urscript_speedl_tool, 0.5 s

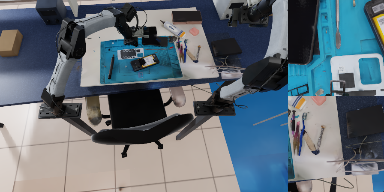R 420 511 565, -1 90 44, 100 2 0, 92. L -36 763 674, 44 90 6, 0 7 -100, 14. Camera 815, 1 91 40, 100 -1 0

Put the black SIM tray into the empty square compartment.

speedl(in_tool([0.000, 0.000, 0.000, 0.00, 0.00, 0.00]), a=5) # right
rq_move(0) # right
speedl(in_tool([-0.042, -0.008, -0.011, 0.25, -0.06, -0.63]), a=5) # left
rq_move(233) # left
